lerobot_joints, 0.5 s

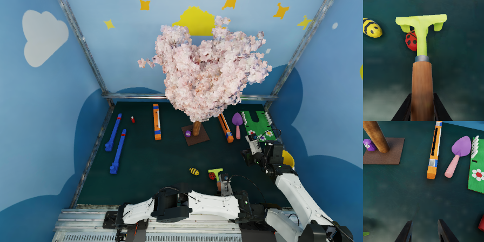R joints 1 56 31 -17 -17 -15, 294 -272 123, 72 25 -65, 33 -94 0, 33. L joints -89 134 111 -70 -39 -97, 111 -134 54, 64 5 -77, 10 -99 2, 22. Camera -126 62 870, 64 0 -77, 1 -100 1
{"right_j1.pos": 1.1, "right_j2.pos": 55.9, "right_j3.pos": 30.6, "right_j4.pos": -17.4, "right_j5.pos": -16.8, "right_j6.pos": -14.5, "right_grip.pos": 36, "left_j1.pos": -88.7, "left_j2.pos": 133.8, "left_j3.pos": 110.6, "left_j4.pos": -69.6, "left_j5.pos": -39.2, "left_j6.pos": -96.6, "left_grip.pos": 24}

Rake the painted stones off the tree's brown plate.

{"right_j1.pos": 1.1, "right_j2.pos": 55.9, "right_j3.pos": 30.6, "right_j4.pos": -17.4, "right_j5.pos": -16.8, "right_j6.pos": -14.5, "right_grip.pos": 37, "left_j1.pos": -89.5, "left_j2.pos": 134.3, "left_j3.pos": 112.1, "left_j4.pos": -72.6, "left_j5.pos": -39.2, "left_j6.pos": -96.9, "left_grip.pos": 0}
